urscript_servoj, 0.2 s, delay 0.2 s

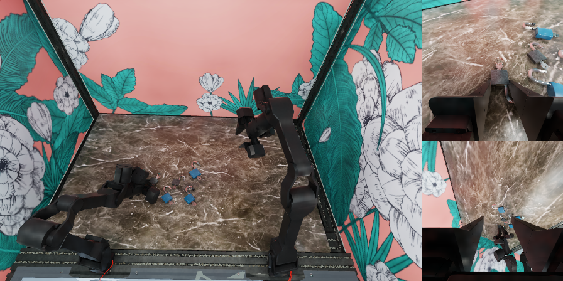R joints 11 107 119 -84 -21 88, 377 -170 252, 22 42 -88, -92 -22 -33, 51. L joints -11 84 24 14 15 14, 312 200 14, 60 -38 -70, -53 -85 1, 29. Camera -146 -57 876, 64 -1 -77, 1 -100 2
servoj([0.1947, 1.8698, 2.0822, -1.4652, -0.3739, 1.5284]) # right
rq_move(103) # right
servoj([-0.1998, 1.4631, 0.4118, 0.2432, 0.2573, 0.2503]) # left
rq_move(170) # left

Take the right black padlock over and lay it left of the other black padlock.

rq_move(104) # right
servoj([-0.2086, 1.4592, 0.4075, 0.2468, 0.2543, 0.2455]) # left
rq_move(125) # left
